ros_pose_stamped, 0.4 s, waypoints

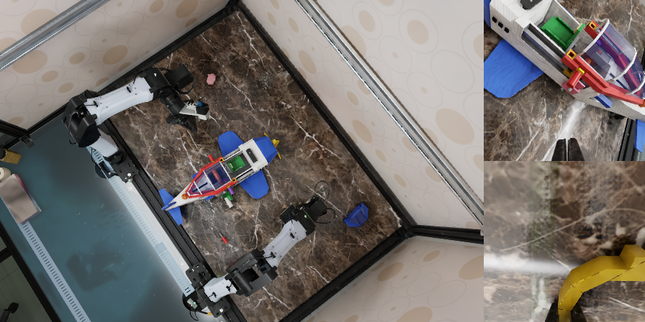R 403 -287 15, 0 1 -100, 12 -99 -1, 8. L 297 176 186, 2 -74 -67, -79 -43 44, 2. Camera 262 -157 1346, 9 12 -99, 81 -59 0
right_pose: {position: {x: 0.4028, y: -0.2875, z: 0.0150}, orientation: {x: -0.998, y: -0.058, z: 0.000, w: 0.003}}
right_gripper: {position: 0.0083}
left_pose: {position: {x: 0.2971, y: 0.1757, z: 0.1862}, orientation: {x: 0.825, y: -0.397, z: 0.185, w: 0.358}}
left_gripper: {position: 0.0023}

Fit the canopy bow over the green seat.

right_pose: {position: {x: 0.4058, y: -0.2834, z: 0.0400}, orientation: {x: -0.998, y: -0.062, z: 0.003, w: 0.001}}
right_gripper: {position: 0.0000}
left_pose: {position: {x: 0.3003, y: 0.1734, z: 0.1922}, orientation: {x: 0.832, y: -0.382, z: 0.180, w: 0.361}}
left_gripper: {position: 0.0423}
